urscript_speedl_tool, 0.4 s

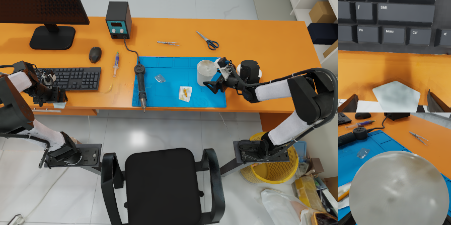R 202 760 533, -73 41 55, 60 -1 80, 91. L -517 816 435, -2 97 23, 100 1 8, 83. Camera 841, 1 91 42, 100 -1 0

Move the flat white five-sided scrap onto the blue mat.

speedl(in_tool([0.000, -0.001, 0.035, -0.01, -0.02, -0.01]), a=5) # right
rq_move(0) # right
speedl(in_tool([-0.001, 0.001, 0.007, 0.01, -0.01, 0.00]), a=5) # left
rq_move(24) # left
